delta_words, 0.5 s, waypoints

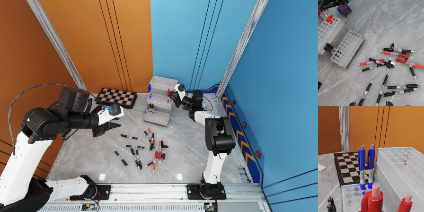R 72 632 632, -83 2 56, 56 -8 82, 15. L -170 473 314, 63 68 39, 26 29 -92, 28. Camera 878, 0 76 65, 100 0 0

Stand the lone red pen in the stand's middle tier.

R left 2 down 24 away 14 tipnear 8 tipright 1 close 15 L right 0 open 1
